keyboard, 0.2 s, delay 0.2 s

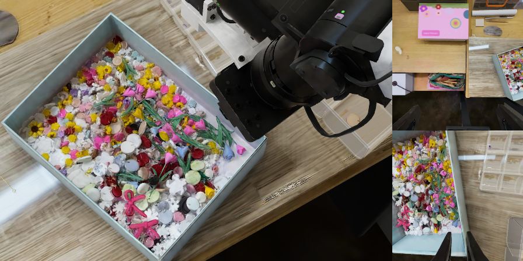R 37 761 278, -34 94 9, 75 21 63, 20. L -284 531 85, -24 89 39, 86 1 51, 95. Camera 844, 0 95 31, 100 0 0

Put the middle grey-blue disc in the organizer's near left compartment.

R> a25 s14 i2 j4
